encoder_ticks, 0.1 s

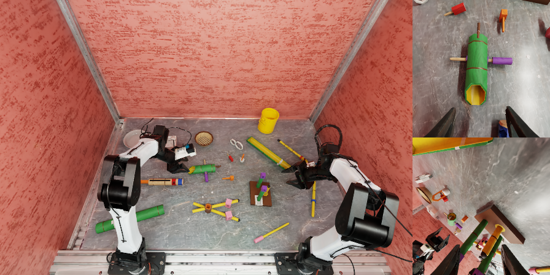R joints -18 91 59 -53 -41 37, 305 -290 105, 28 59 -76, -71 -40 -57, 44. L joints -8 112 78 -45 40 69, 377 146 78, 6 -65 -76, -99 -13 4, 58. Camera -116 61 883, 63 -1 -77, 0 -100 1
1839,3079,2723,1450,1578,2474,44,1959,3322,2940,1538,2498,2834,58

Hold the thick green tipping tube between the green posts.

1857,3109,2733,1497,1585,2371,45,1962,3355,2922,1610,2544,2856,59
